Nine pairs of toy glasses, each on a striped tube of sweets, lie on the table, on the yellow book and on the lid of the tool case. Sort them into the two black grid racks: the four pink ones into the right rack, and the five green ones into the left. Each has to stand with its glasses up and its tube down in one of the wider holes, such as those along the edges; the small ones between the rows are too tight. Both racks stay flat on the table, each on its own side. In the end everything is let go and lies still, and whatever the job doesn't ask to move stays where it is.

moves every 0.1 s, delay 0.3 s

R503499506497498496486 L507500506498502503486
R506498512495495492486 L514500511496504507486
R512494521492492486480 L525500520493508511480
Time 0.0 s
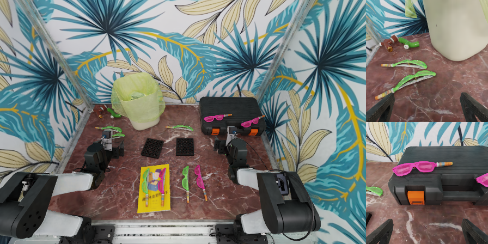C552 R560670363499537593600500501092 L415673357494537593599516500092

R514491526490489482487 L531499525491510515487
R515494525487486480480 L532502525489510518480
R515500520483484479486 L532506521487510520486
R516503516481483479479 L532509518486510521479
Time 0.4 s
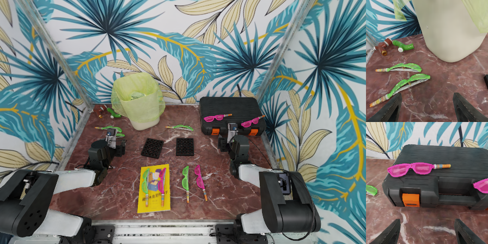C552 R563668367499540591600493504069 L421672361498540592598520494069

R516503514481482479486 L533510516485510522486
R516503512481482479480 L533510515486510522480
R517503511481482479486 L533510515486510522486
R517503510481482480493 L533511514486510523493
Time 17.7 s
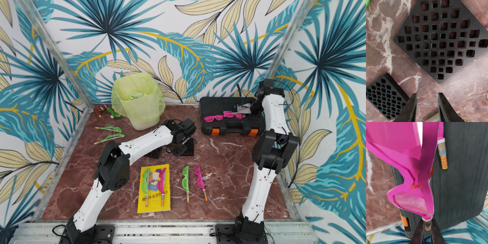C552 R592660390497594535505465594010 L495685348493598521569520430031

L507491458490478497500
L505491464491480498500
L506491461491479498500
L507491458490477498500
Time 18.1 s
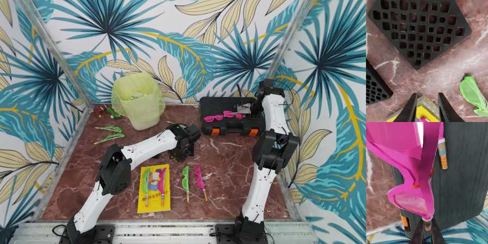C552 R592660390497594535505465594010 L498685339493599513579514440031

L505491465492481499500
L505491462490479499500
L506492459489477500500
L502492468490481500500
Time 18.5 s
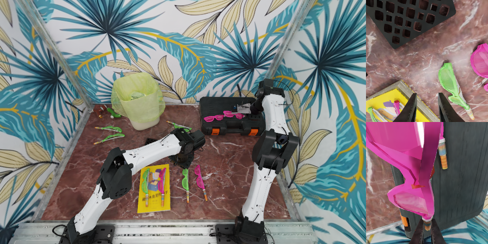C552 R592660390497594535505465594010 L502684328494600505589507455031

L504491464489480500500
L505491464489479500500
L503491469490481500500
L503494469491483501500
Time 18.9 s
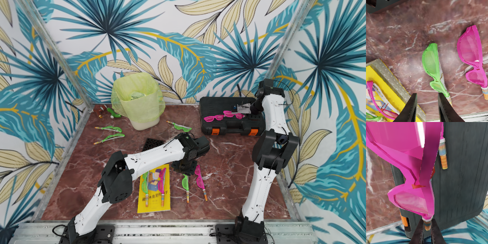C552 R592660390497594535505465594010 L506683317496600495596502472031

L501497472491485501500
L499499474491486502500
L498501476491487503500
L497500483494490502500
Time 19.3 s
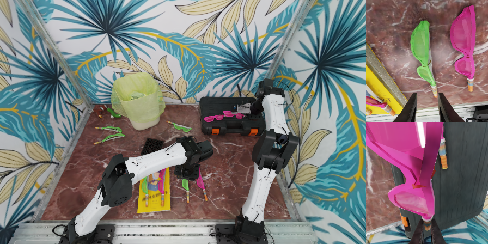C552 R592660390497594535505465594010 L509682310499599489599499486031

L496503486495493502500
L494506488496495502500
L495506489496496502500
L496506489496496502500
